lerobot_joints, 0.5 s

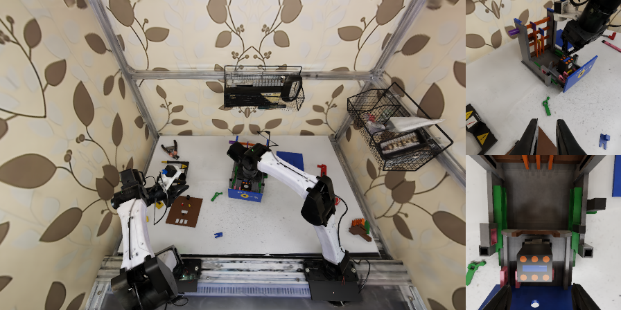R joints 47 125 119 -74 15 55, 348 5 144, 30 -4 -95, -16 -99 -1, 55. L joints 27 61 53 -60 62 65, 247 265 242, 57 -70 -43, -78 -63 0, 20. Camera -127 70 889, 63 1 -78, 1 -100 -1
{"right_j1.pos": 47.3, "right_j2.pos": 125.4, "right_j3.pos": 119.4, "right_j4.pos": -74.1, "right_j5.pos": 14.6, "right_j6.pos": 55.1, "right_grip.pos": 59, "left_j1.pos": 26.8, "left_j2.pos": 60.6, "left_j3.pos": 53.0, "left_j4.pos": -59.8, "left_j5.pos": 61.8, "left_j6.pos": 64.8, "left_grip.pos": 21}

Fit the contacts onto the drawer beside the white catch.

{"right_j1.pos": 46.6, "right_j2.pos": 109.4, "right_j3.pos": 121.3, "right_j4.pos": -90.9, "right_j5.pos": 17.9, "right_j6.pos": 57.5, "right_grip.pos": 59, "left_j1.pos": 26.8, "left_j2.pos": 60.6, "left_j3.pos": 53.0, "left_j4.pos": -59.8, "left_j5.pos": 61.8, "left_j6.pos": 64.8, "left_grip.pos": 22}
